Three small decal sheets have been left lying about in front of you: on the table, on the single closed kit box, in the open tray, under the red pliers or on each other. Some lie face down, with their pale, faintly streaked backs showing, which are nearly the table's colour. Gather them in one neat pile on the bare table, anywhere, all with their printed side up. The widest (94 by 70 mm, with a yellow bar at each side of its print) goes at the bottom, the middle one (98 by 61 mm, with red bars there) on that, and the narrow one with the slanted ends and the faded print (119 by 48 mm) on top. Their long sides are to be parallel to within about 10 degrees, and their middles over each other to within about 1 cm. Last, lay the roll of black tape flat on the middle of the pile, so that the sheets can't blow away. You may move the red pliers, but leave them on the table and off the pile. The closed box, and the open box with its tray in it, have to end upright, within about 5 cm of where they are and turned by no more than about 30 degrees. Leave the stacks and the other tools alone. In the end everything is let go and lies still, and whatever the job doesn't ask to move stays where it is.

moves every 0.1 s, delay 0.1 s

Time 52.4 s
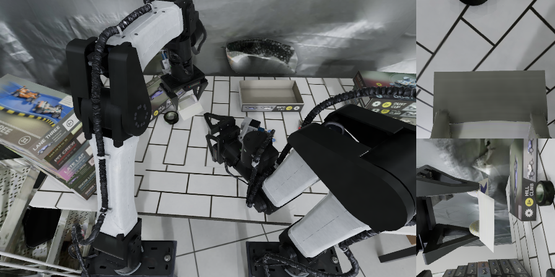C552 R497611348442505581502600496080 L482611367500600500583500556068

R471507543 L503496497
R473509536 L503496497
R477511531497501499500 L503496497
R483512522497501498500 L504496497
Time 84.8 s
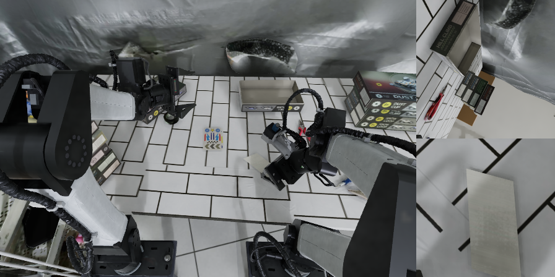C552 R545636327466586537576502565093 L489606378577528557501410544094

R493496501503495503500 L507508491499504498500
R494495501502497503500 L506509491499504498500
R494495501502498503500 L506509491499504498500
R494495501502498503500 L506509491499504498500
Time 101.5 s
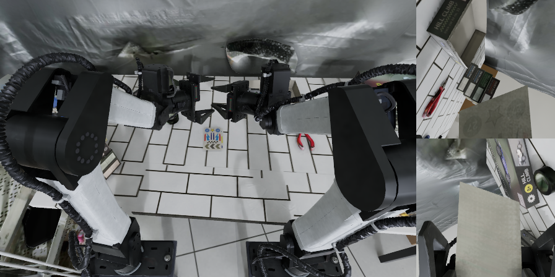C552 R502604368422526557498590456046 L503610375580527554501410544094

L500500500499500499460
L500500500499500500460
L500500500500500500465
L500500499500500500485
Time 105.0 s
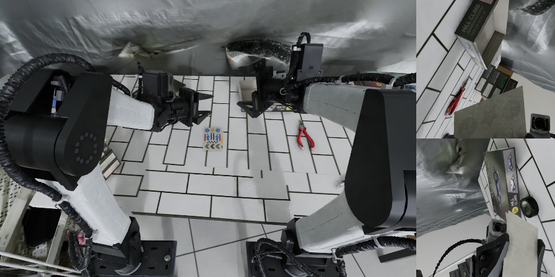C552 R519596370428538558523592468093 L501617372577538550514412545046

R537521454497482451500 L498496492520510547500
R540521453496483450500 L496503488519509549500
R541516453497483449500 L492509487518508551500
R543512455499483449500 L489509488518507552500
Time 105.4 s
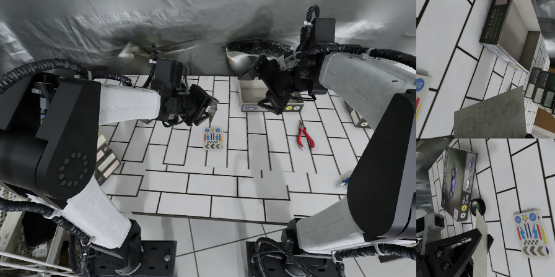C552 R528596363444565552566572481093 L503619368563561549555421527046

R544509456499483450500 L488503492520507551500
R544507459499484450500 L487498496521507551500
R540506464499486455500 L485494500522506550500
R535505468498487460500 L485490502522506549500
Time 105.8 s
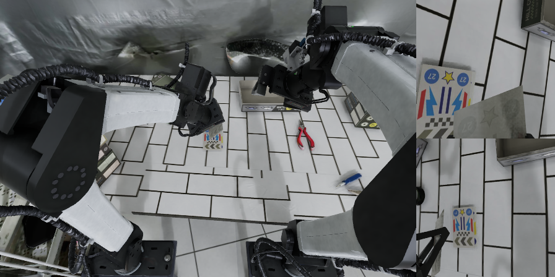C552 R540595355472582551594535495093 L504626361536578551588454508046

R526506473497490470500 L485495502519503541500
R520509477495493478500 L485501501516501535500
R512513480493496486500 L485505503512498524500
R507515482492497492500 L485508504509497517500
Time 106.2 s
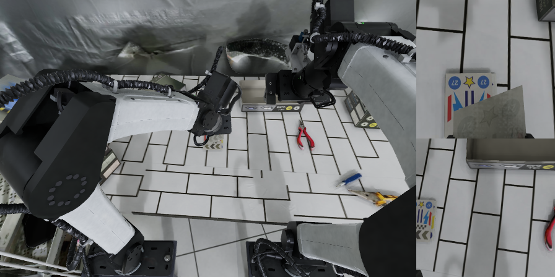C552 R547593352491584554600507505093 L504626359512579561599489494046

R504516483492498495500 L487504505507497510500
R502515483492499497500 L492498508506497506500
R502515483492499498500 L496493508506497503500
R501515483492499499500 L498493508506497502500
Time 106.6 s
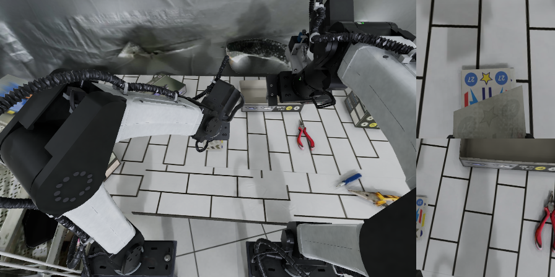C552 R548593352494584554600502507093 L501630358504579562600499494046

R501515483492499499500 L498493508506497501500
R501515484492500499500 L498493508506497501500
R501515484493500499500 L498493507505497501500
R500515484493500499500 L498493506505497501500
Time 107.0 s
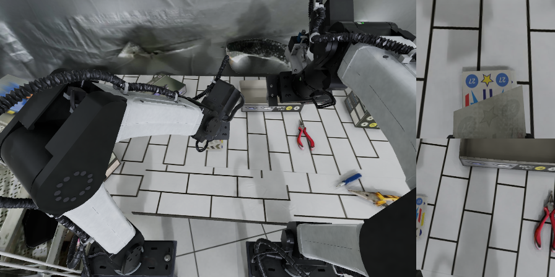C552 R548593352495584554600502507093 L501629359504578562600499494046

R501515484493500499500 L498494506505497501500
R500515484493500499500 L498494506505497502500
R500515484493500500500 L498494506505497502500
R500515484492500500500 L498494506505497501500
R500515484492500500500 L498494506505498501500
R500515484492500500500 L499493506505498501500
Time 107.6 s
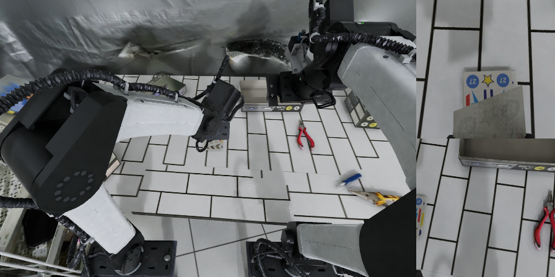C552 R548593352495584554600502507093 L501629359504578563600500494046

R500515484493500500500 L499494506505498501500
R500515484493500500500 L498494506504497501500
R500513485493500500500 L498494506505497501500
R500511487494500500500 L498494506505497501500
R501510488495500499500 L498494506505497501500
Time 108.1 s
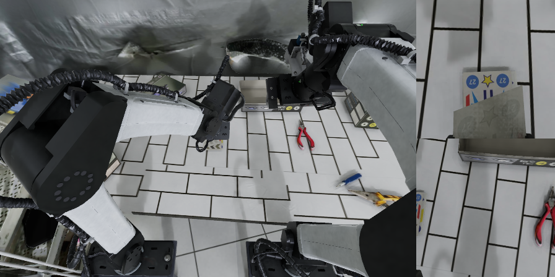C552 R548594350495585552600502507093 L501629359504578563600500494046

R500510489495500499500 L498494506504497501500
R500509489495500499500 L498494506504497501500
R500509489495500500500 L499494505504498501500
R500509489495500500500 L500495505504498500500
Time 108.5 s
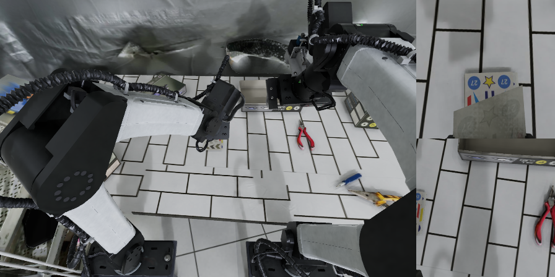C552 R548594350495585552600502507093 L501629359503578563600500495046

R500509489495500500500 L500495505504498500500
R500509489495500500500 L500495504503498500500
R500509489495500500500 L499495504503498501500
R500508490496500500500 L499496504503498501500
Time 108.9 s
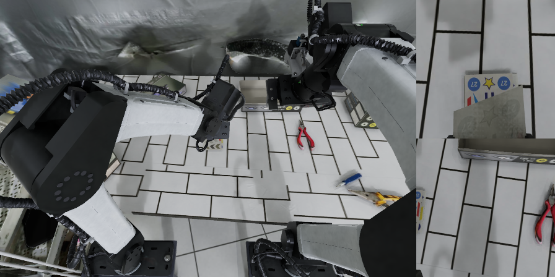C552 R548595350495586551600502507093 L501629359503577564600500495046

R501506493 L499496504503498501500
R501504496 L499496504503498500500
R501502498 L500496503503498500500
R501502499 L500496503503498500500
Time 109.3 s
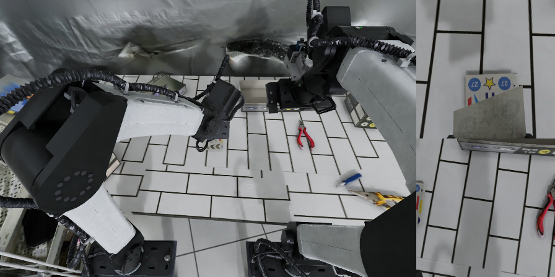C552 R548596348495587548600502507093 L501629359503577564600500495046

R501502499 L500496503503498500500
R501502499 L500496504503498500500
R501502499 L500497507503498500500
R501502499 L501498511503498500500
L503502520502496500500
L505503528502495500500
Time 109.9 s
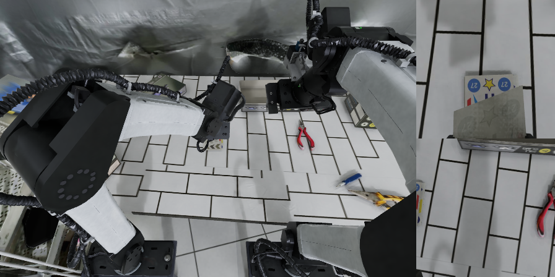C552 R548596348495587548600502507093 L501630360502577564600501495046

L506504529504495499500
L503505525505496498500
L499508518505496498500
L499511515505497498500
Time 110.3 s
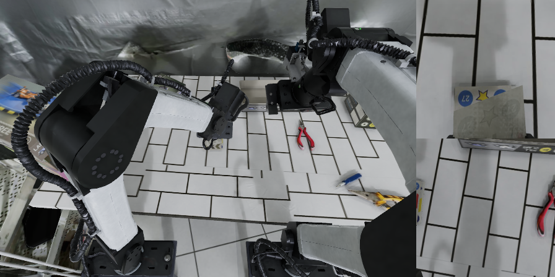C552 R548597347495588548600502507093 L503635365500578563600502496046

L498512511504497498500
L496513508503497499500
L495510507503497500500
L495506507503497499500
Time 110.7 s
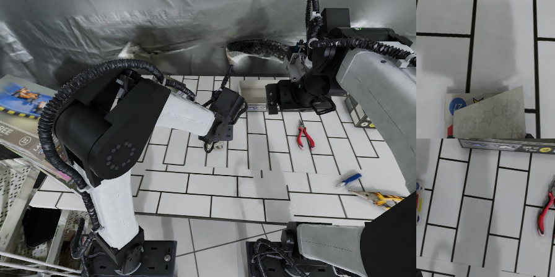C552 R548597347495588548600502507093 L504640366501577564600501497046

L495503507503497499500
L495502506502497500500
L494501506502497500500
L494501505502497500500
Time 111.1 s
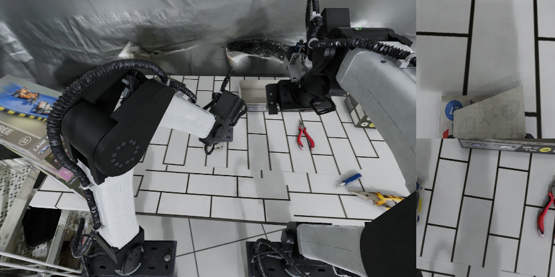C552 R548597347495588548600502507093 L504642366502576565600501497046

L494500505502497500500
L493500505501497500500
L493500504501497501500
L493500504501497501500
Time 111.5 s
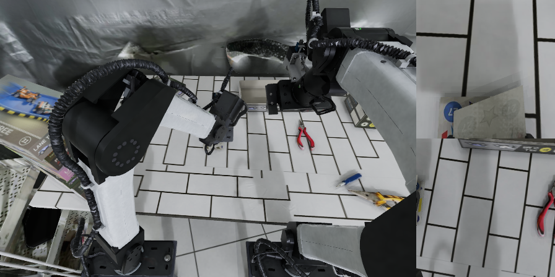C552 R548597347495588548600502507093 L504641367502576565600500497046

L493500504501497501500
L493500504501497501500
L493500504501497501500
L494500503
L496500503
L498500501
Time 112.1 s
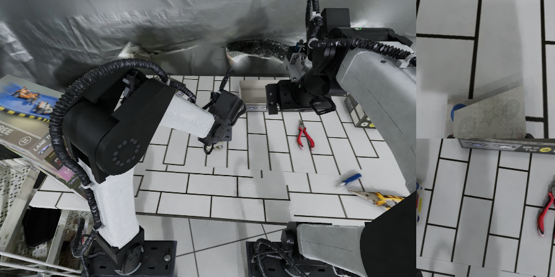C552 R548597347495588548600502507093 L503642367500576565600501499046

hold
hold
hold
L500500501500500499540
L500500501500500499540
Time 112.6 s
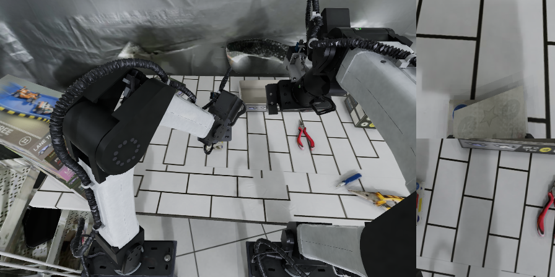C552 R548597347495588548600502507093 L503642368499576565600502499054

L500500501500500499532
L501500500500500499510
L501500500500500499505
hold
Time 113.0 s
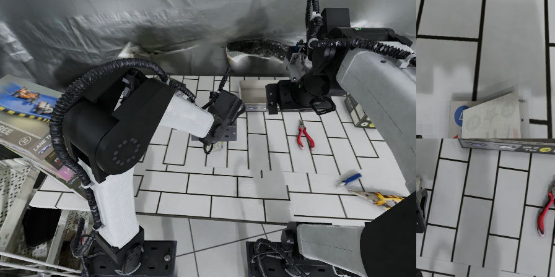C552 R548597347495588548600502507093 L502642368499575566600502499093

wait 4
L501491499
L501482499
L495463502
L490443504499498499500
L471440515495486496500
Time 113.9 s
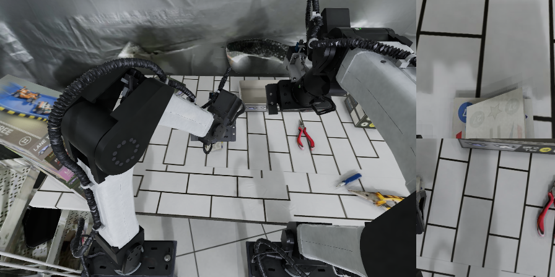C552 R548597347495588548600502507093 L501640368498577564600503500093

L454450521489474493500
L434475521481465492500
L422496515475461492500
L425512508471461492500
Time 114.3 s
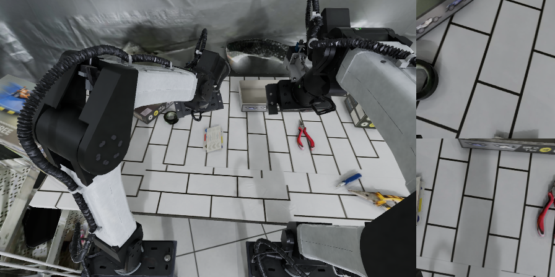C552 R548597347495588548600502507093 L486623380487579560596494528094

L432518502470462492500
L453521494474471492500
L470522488480479494500
L489521480484488495500
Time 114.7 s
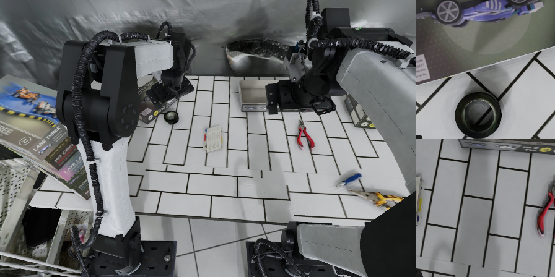C552 R548597347495588548600502507093 L463627388475590536577496564094

L500517481488493497500
L505508486492497497500
L505501490494499498500
L505499491495500498500
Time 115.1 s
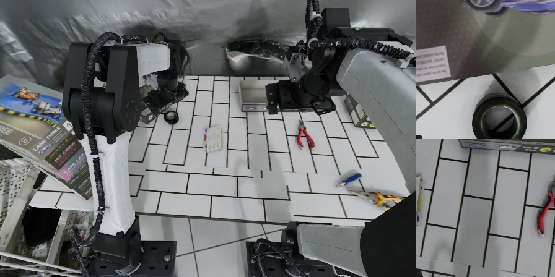C552 R548597347495588548600502507093 L460633386475593527571499571094

L506499491495501499500
L506499492495501499500
L505498492495501499500
L505498492495501499500
L505498492495501499500
L505498492495501499500
L505498492495501499500
L506498492495501499500
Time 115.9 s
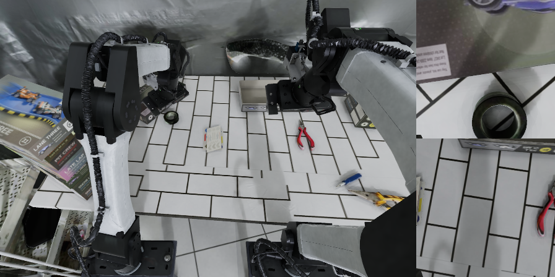C552 R548597347495588548600502507093 L460633386475593527570499571094

L504499493496501499500
L503501493496501500500
L503502493496501500500
L503501494497501500500
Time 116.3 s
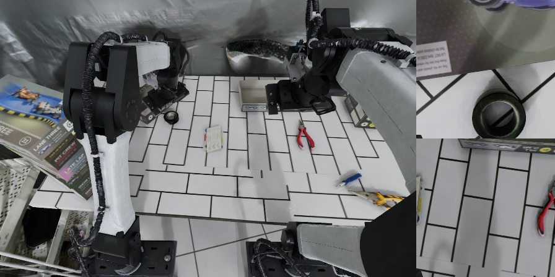C552 R548597347495588548600502507093 L460632385476594525570499571094

L503501495
L503500495
L503500495
L503500495
L503500495
L503500495
L503500496
L502500497
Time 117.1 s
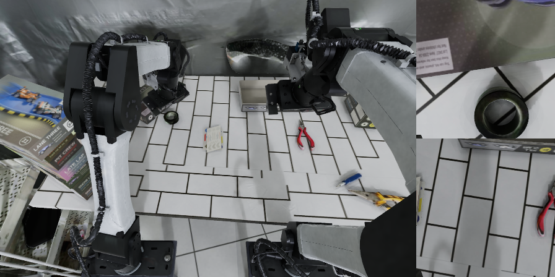C552 R548597347495588548600502507093 L461632384476594524571500571094

L502500498
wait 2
L501503500
L502506501
L503510502
L503513503
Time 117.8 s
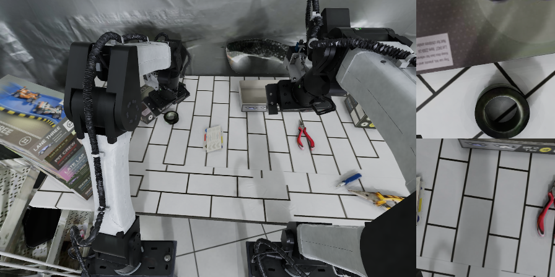C552 R548597347495588548600502507093 L461633384476594523571501571094

L504514504
L503515504
L504514505503500500500
L504514506503500499500
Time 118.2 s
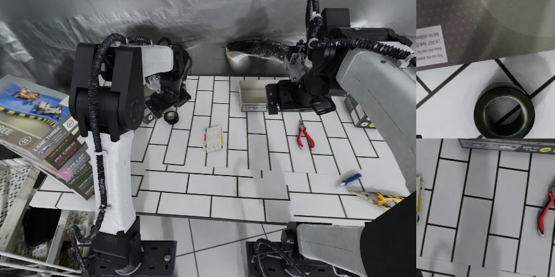C552 R548597347495588548600502507093 L462636384476595521571503570094

L503515505503500500500
L503516505
L502516504
L502516504
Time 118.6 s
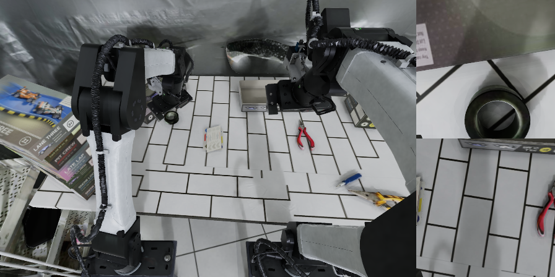C552 R548597347495588548600502507093 L463638385476594523571501570094

L501516504
L501518504
L501516503
L500515502
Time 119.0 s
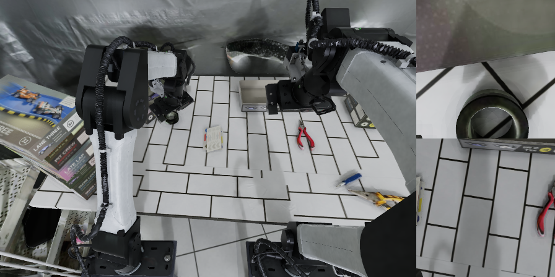C552 R548597347495588548600502507093 L464641385476594523571501570094

L500514501
L499512501
L499512500
L499512500
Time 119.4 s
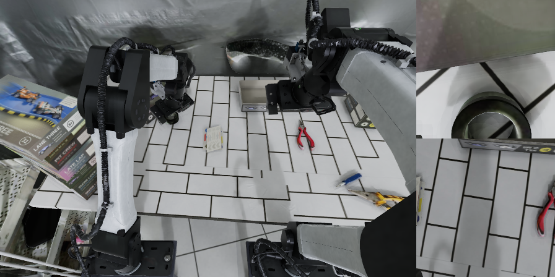C552 R548597347495588548600502507093 L464643386476594523571501570094

L499512499
L499512499500499501500
L499513498
L499513498499500501500
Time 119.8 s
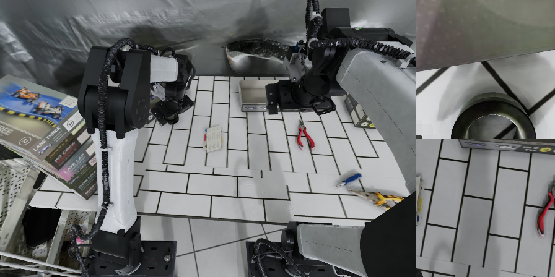C552 R548597347495588548600502507093 L464645385476594523571501570094

L498513497
L498511498
L498510498
L499508500
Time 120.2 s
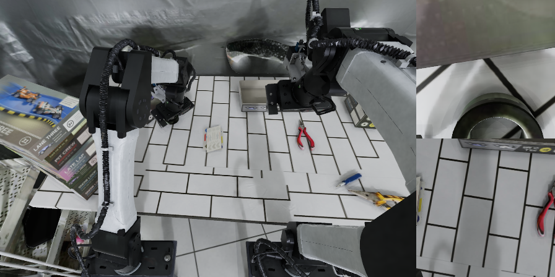C552 R548597347495588548600502507093 L464646384476595522571502570094

L499508500
L499508499
L499508499
L499508499
L499508499
L499508499
L498508499
L498508497
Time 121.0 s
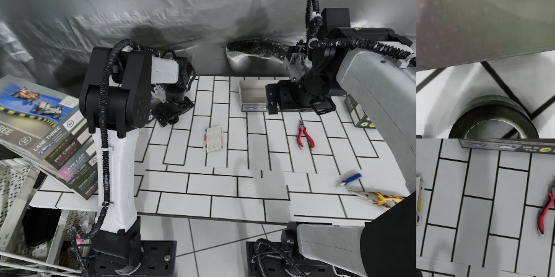C552 R548597347495588548600502507093 L464647385476594523571501571094

L498507496
L498507495
L498507495
L498507495498500501460
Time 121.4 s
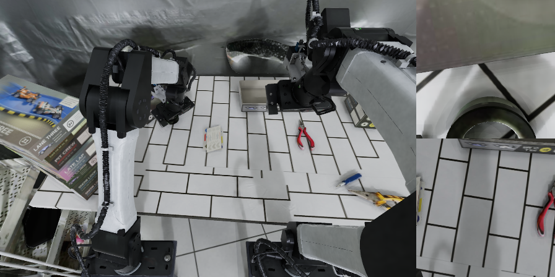C552 R548597347495588548600502507093 L464647386476594524571500571094

L498507495498500501460
L498507494497500501473
L498507494497500500493
L498507494497500500493
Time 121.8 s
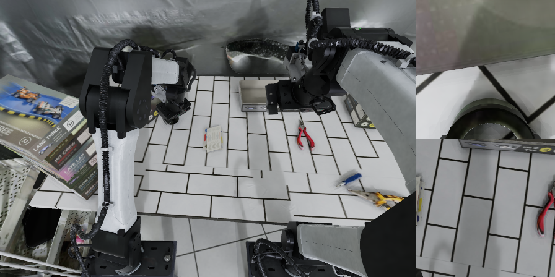C552 R548597347495588548600502507093 L464647386475594525571500571055

L499507494497500500494
L498507494497500500504
L499507494497500500500
L498507494497500500500
L499507494497500500500
L499507494497500500500
L498507494497500500500
L498507494497500500500
L499507494497500500500
R504499500 L499499494497502500500
R509499500 L499491494497504500500
R516499499 L507475489497509500500
R521500499 L515459485498513500500
R516499500 L533452473498515500500
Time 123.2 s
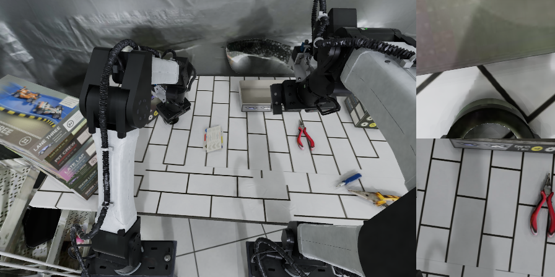C552 R552597347497588548600501505093 L464646385476594524573501569055

R510500500500497501500 L548446464500516499500
R502500501500496501500 L557448459501515499500
R499500501500496501500 L558454456501513499500
R498500501499497501500 L555459455500511499500
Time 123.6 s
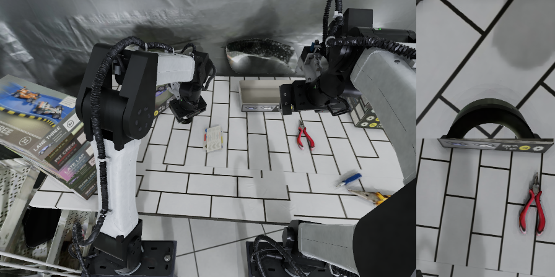C552 R556597347498587549600500505093 L481636376480594527584502554055

R498500501 L551461454500509499500
R498500501 L541468460501508499500
R498500501 L534474467502507499500
R498500501 L517488480503506499500
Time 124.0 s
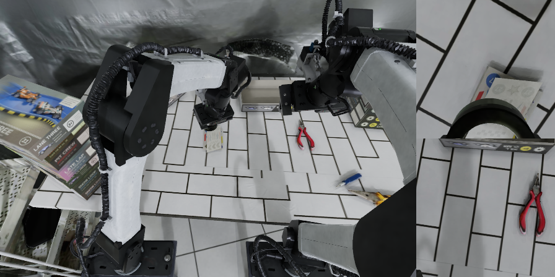C552 R556597347497587549600500506093 L501631363485595528591503541055

R498500501 L503501489502505499500
R498500501 L496502497503503499500
L499495506505503497500
L503486511507503495500
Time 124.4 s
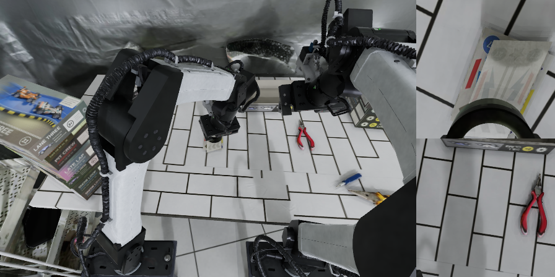C552 R555597347496587548600501507093 L503637356483595525593507536055

L503483510506502496500
L501482508505501496500
L501481508505501497500
R500501498 L501481508505501497500
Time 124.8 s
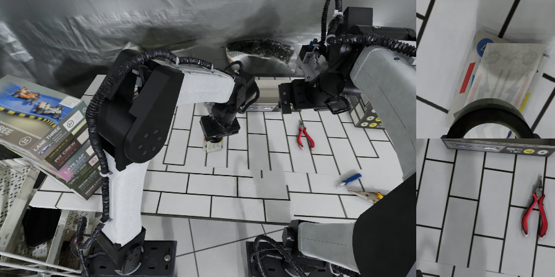C552 R555596348496587549600501507093 L503637357485595527594506534055

R500501498 L500481507505501497500
L500481507505500497500
L500481507504500497500
L500481506504500497500
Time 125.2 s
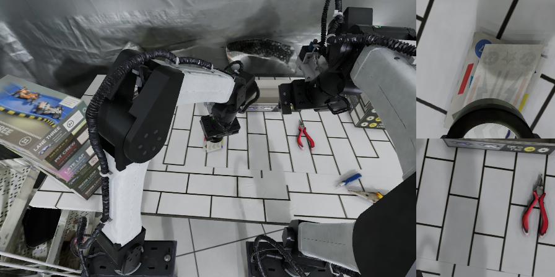C552 R555596347495588548600501507093 L503637357485595527594505534055

L500481506504500497500
L500481506504500497500
L500481506504500497500
L500481507504500497500
L500482506504500497500
L500484506504500497500
L500487505503500498500
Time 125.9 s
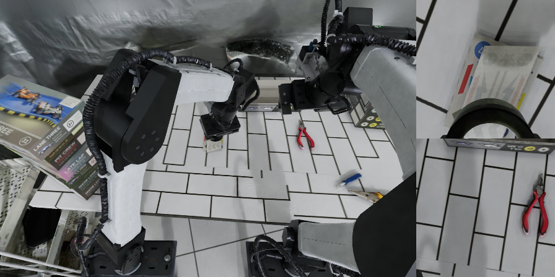C552 R555596347495588548600501507093 L504636358486595528594504534055

L499489505503500498500
L499489505503500498500
L499490505
L499490505
L499490504
L499490504
L499490504
L499491504
L499491504
L499491504
L498493507
L498495510
L497500513
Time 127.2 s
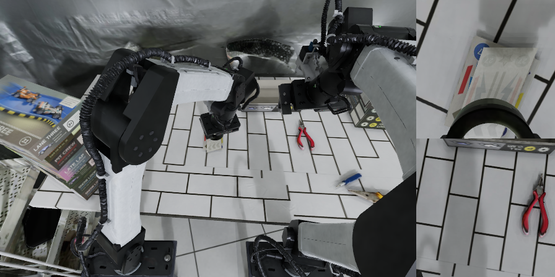C552 R555596347495588548600501507093 L503635358486595529594503534055

L497506515
L498512512
L499517508
L500521504
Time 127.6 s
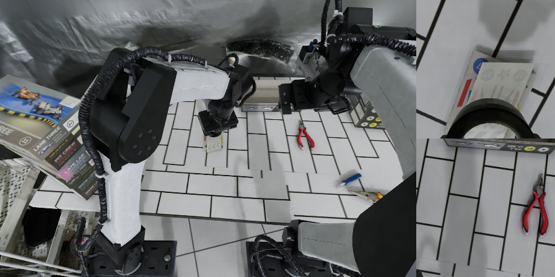C552 R555596347495588548600501507093 L503635361488594532594500535055

L499522503
L500520503
L499518502
L499515502
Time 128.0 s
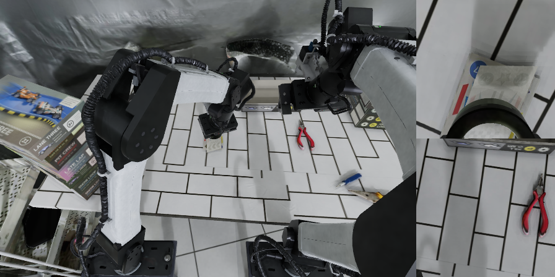C552 R555596347495588548600501507093 L503638362488594532594500534055

L498514501
L498513501
L498513500
L498512501
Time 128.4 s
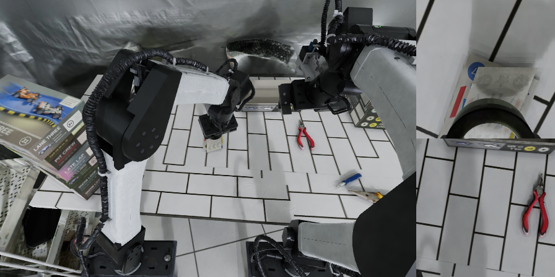C552 R555596347495588548600501507093 L503639362489594533594499534055

L498512500497501502500
L498512500497501502500
L498512500
L498510501
L498509501
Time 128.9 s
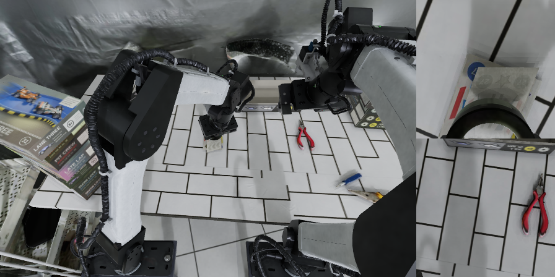C552 R555596347495588548600501507093 L503640362488594532594500534055

L498510501
L498509501
L498509501
L498510501
L498509501
L498509501
L498510501
L498509501
L498509501
L498509501
L498509501
L498510501
L499508501
L500504501
hold
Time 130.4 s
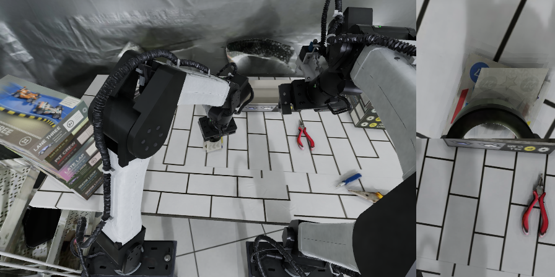C552 R555596347495588548600501507093 L502642361487594530594502534055

L501500502
L501500502
L501500502501500499531
L501500502501500499531
L501500502500500499519
